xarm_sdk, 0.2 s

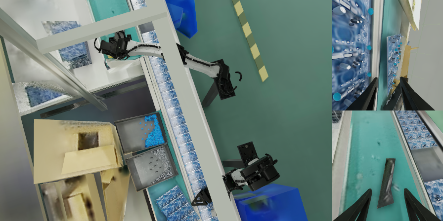R 438 -595 45, -16 -71 -69, -98 17 5, 67. L 336 318 41, 88 26 -40, 38 11 92, 46. Camera 414 100 1706, -5 -15 -99, -95 30 0
right.set_servo_cartesian([437.7, -594.7, 45.3, 176.1, -46.3, -97.1])
right.set_gripper_position(605)
left.set_servo_cartesian([335.5, 318.2, 41.3, 113.3, -0.1, 106.4])
left.set_gripper_position(415)

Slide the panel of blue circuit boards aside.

right.set_servo_cartesian([437.7, -601.8, 31.0, 177.7, -48.0, -99.4])
right.set_gripper_position(597)
left.set_servo_cartesian([353.8, 322.3, 46.9, 112.5, 0.0, 106.5])
left.set_gripper_position(416)
